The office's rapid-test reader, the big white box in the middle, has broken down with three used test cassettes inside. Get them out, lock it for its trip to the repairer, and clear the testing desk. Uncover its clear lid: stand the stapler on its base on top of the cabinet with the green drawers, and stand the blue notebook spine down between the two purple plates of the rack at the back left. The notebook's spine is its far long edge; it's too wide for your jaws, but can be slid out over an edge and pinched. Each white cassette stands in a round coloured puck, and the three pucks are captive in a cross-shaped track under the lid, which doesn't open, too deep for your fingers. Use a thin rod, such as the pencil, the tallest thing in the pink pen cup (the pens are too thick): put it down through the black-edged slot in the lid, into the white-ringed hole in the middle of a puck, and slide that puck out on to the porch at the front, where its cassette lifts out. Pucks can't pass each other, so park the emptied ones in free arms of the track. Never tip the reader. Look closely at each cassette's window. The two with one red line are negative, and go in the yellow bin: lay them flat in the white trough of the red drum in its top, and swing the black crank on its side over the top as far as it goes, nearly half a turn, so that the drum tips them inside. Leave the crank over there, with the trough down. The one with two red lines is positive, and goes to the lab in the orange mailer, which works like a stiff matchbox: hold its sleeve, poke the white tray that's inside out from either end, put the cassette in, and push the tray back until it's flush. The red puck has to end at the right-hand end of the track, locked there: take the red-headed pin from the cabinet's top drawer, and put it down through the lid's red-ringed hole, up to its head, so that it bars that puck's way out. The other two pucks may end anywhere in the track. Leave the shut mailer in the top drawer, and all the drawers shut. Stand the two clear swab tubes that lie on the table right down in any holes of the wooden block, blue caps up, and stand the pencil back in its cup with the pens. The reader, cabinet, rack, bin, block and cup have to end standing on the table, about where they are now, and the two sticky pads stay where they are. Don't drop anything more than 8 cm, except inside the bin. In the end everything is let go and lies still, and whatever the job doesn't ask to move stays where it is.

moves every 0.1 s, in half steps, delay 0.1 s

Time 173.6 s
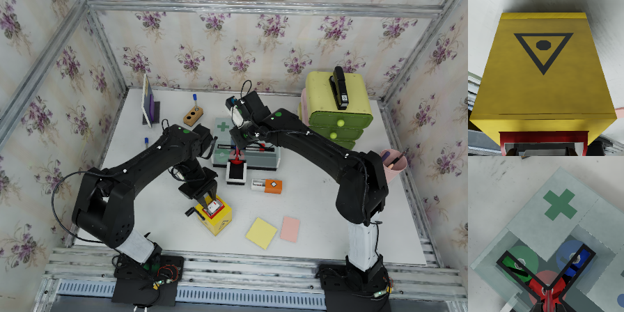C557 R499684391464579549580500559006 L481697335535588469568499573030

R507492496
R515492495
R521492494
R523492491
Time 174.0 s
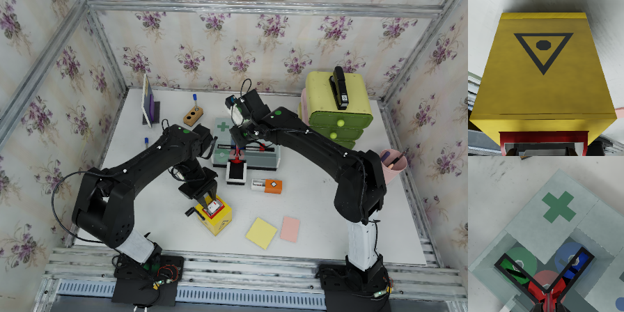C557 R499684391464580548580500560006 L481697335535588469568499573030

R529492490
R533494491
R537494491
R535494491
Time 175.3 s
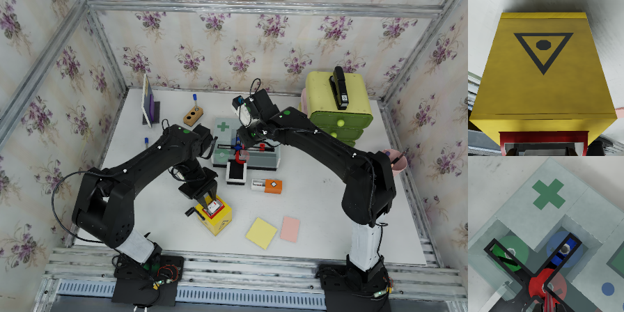C557 R504684390463581546579501561006 L481697335535588469568499573030

R492494500
R492494500
R492494500
R494494501
R494494501
R494494501
R494494501
R494494501
R496494503
R496494503 L500500500500502500514
R496494503 L500500498500502500511
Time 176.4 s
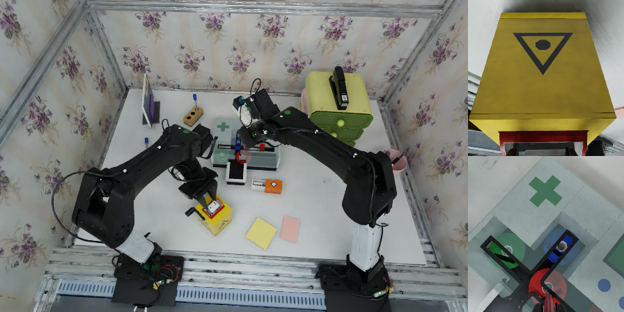C557 R505685390464581547580500561006 L481697335535588469568499573030

R496494503 L500500498500502500509
R496494503
R496494503
R496494503
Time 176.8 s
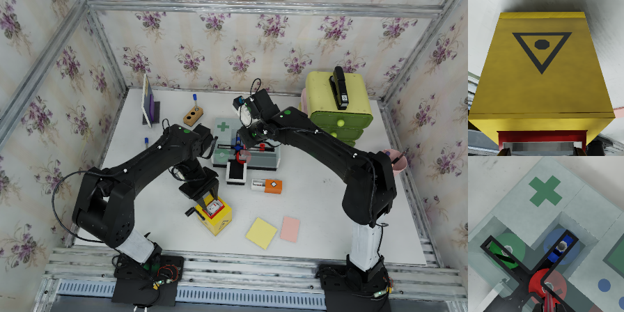C557 R505684390464581547580500561006 L481697335535588469568499573040

R510494500502498502495 L495470497504508499500
R526492499503496504495 L493442497506516499500
R528494498 L493442497506516499500
R538498498 L488460490509526502500
R545506499 L478484482509538504500
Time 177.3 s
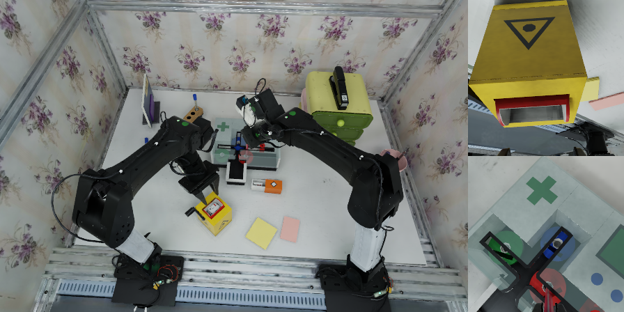C557 R508682389463580548579500561006 L482690336534589470572495569040

R552512496 L476492482515546505500
R558514494 L476494491519550502500
R558514494498494498495 L476496493521552502500
R556512495498494498495 L475496497522554500500
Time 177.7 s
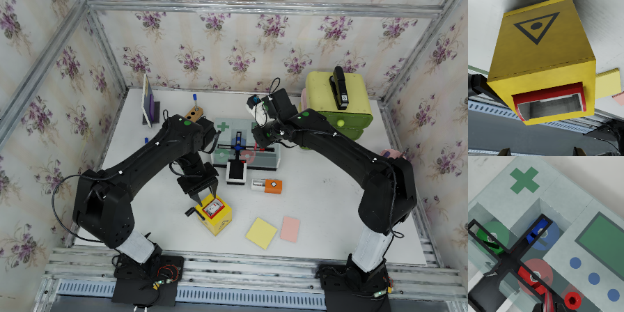C557 R516682389463579549580500560006 L479689334526591468585494552040

R558512492497494496495 L477494497524556499500
R558512492497496496495 L477492498526556499500
R545516491496498493495 L477490498526556499500
R531522492493498487495 L475492499526556499500
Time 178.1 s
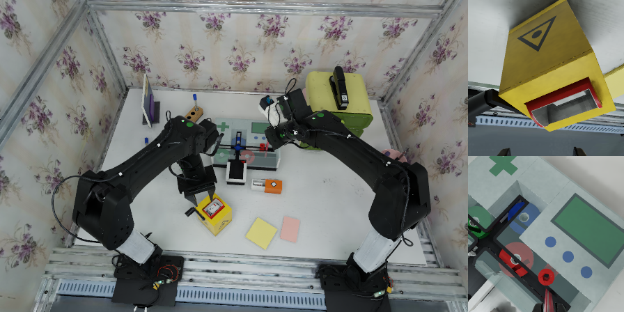C557 R525682388464580549580499560006 L477690333518594471596490527040

R513524493493498483495 L475492499526554499500
R507524494491498477495 L475494499526556499500
R498518500494498481495 L475498497526556499500
R486518503494496483495 L475502497525556501500
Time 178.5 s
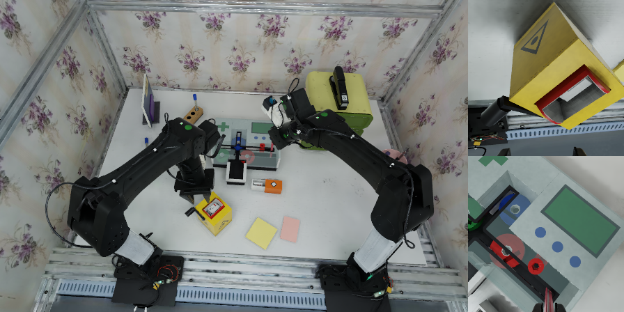C557 R527681388468581549580495560006 L475688332513597477599487500040

R491530504493498493495 L475502497525554501500
R500536508492498502495 L478502502525554501500
R513520504495500505495 L478502504526554499500
R518506496496500509495 L481502506526556499500
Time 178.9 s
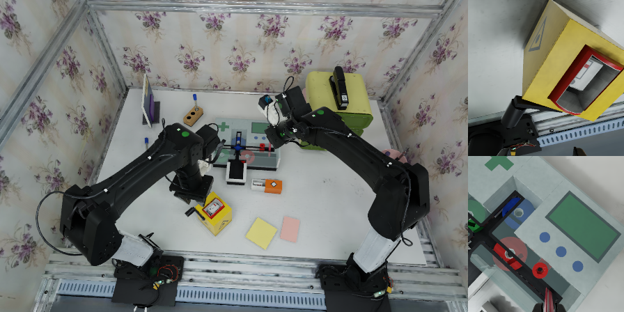C557 R526680388469581549579494561006 L472688330507598484596489473040

R519490494501500514495 L483502506526556499500
R516472491504498520495 L483502507526556499500
R504452491503496516495 L483502507526554499500
R494442493500496510495 L484502509528554498500
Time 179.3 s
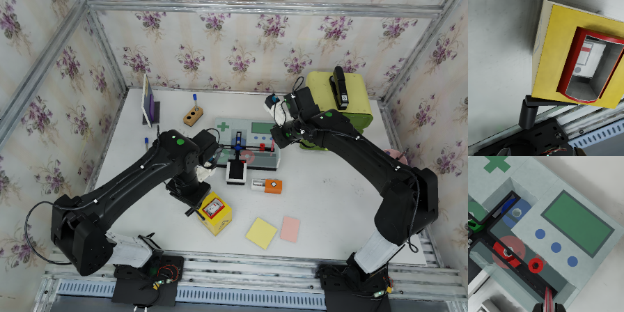C557 R529677387464578551580497560006 L469688329504600492585492448040

R498434490504496507495 L490502510522540498500
R505424485508498511495 L496502511516526497500
R511436485510500508495 L500502512512514498500
R500454471506498507495 L502504512510506498500
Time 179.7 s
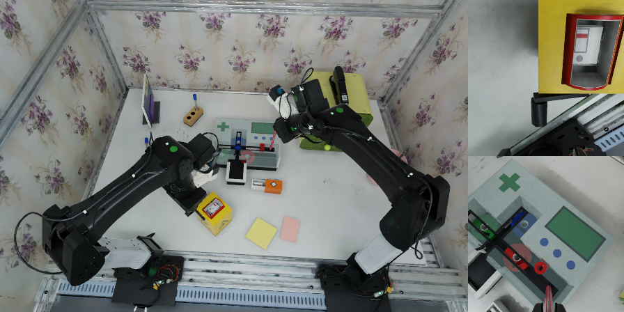C557 R529667386460574554579498561006 L467688329503600498574496433040

R491482465 L502504510508504498500
R486506460494500501495 L502504508507502496500
R487520466492500500495 L502502508505502497500
R492528469489502498495 L501500506
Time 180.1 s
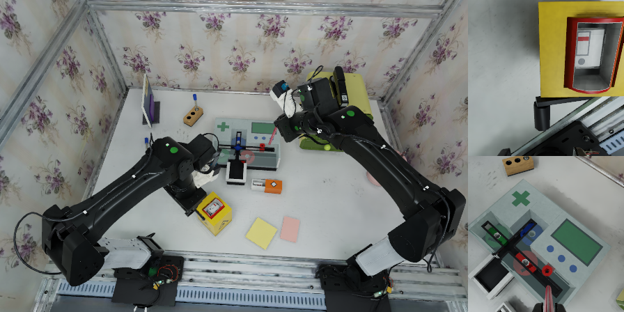C557 R527659381457570557578498562006 L467688330503600500572498431040

R497526476489504498495 L501498504
R497524476491504498495
R497522476491502498495
R498522478491502498495
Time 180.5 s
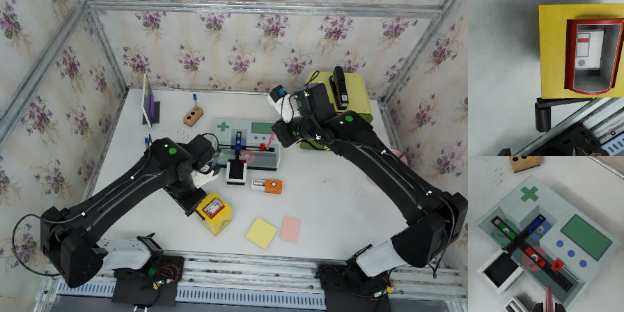C557 R526660378456570556578499562006 L467688330504600501572498430040

R498522480491502498495
R498526478491502498495
R500526482491502496495
R502524487491502496495
